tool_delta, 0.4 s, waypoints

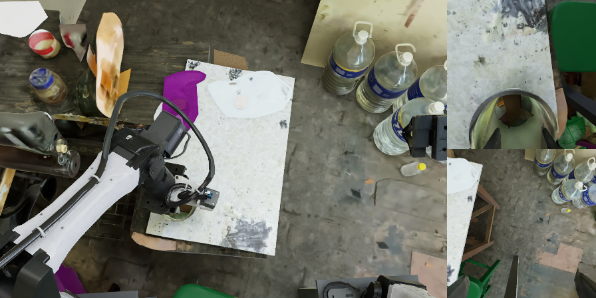R 345 585 241, -1 88 48, 100 -1 4, 92. L -105 799 170, 24 95 -17, -29 -9 -95, 33. Camera 915, -1 94 34, 100 1 0

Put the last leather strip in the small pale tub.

R500500500 L519494447507502501501
